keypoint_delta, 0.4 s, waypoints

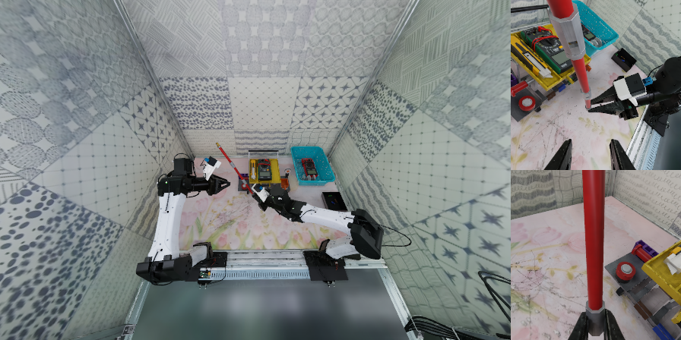R -3 693 385, -74 42 53, 55 -8 83, 14. L -135 539 366, 81 45 37, 56 -41 -72, 34. Camera 887, 0 77 63, 100 0 0

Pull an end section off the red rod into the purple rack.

R500500500508499511493502489 L530496539502501498496506502
